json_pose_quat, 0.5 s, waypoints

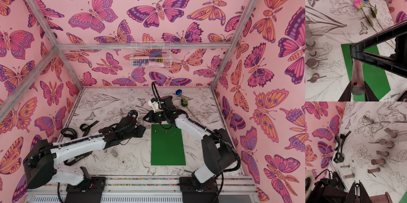R 313 -9 179, 19 82 -54, 31 -57 -76, 6. L 262 -2 155, 53 -54 -65, -26 -84 48, 19. Camera -126 -62 882, 63 1 -78, 0 -100 -1
{"right": {"position": [0.313, -0.009, 0.179], "rotation": [0.453, -0.872, -0.097, -0.159], "gripper": 0.006}, "left": {"position": [0.262, -0.002, 0.155], "rotation": [0.281, 0.907, -0.050, 0.310], "gripper": 0.019}}

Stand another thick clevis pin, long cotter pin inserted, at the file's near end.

{"right": {"position": [0.309, -0.008, 0.180], "rotation": [0.446, -0.866, -0.140, -0.180], "gripper": 0.000}, "left": {"position": [0.262, 0.000, 0.153], "rotation": [0.262, 0.903, -0.097, 0.326], "gripper": 0.000}}
